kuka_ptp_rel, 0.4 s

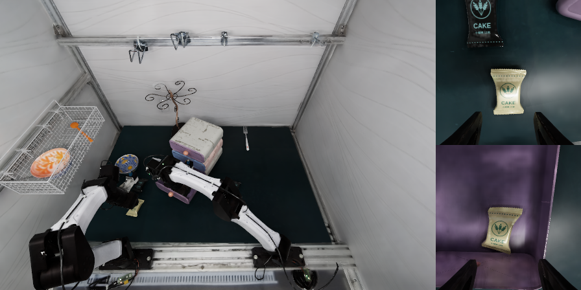R joints 60 145 143 -86 14 88, 278 105 86, 22 -10 -97, -46 -89 -1, 72. L joints 10 69 42 -52 5 25, 216 334 78, 19 -5 -98, -24 -97 1, 55. Camera -123 -55 892, 63 -1 -77, -1 -100 0

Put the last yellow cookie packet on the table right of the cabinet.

R: PTP_REL {A1 0.10, A2 0.33, A3 0.66, A4 -0.26, A5 0.10, A6 0.07}
R: GRIP(72.3)
L: PTP_REL {A1 -0.06, A2 -0.07, A3 -0.04, A4 -0.01, A5 -0.06, A6 -0.46}
L: GRIP(56.0)
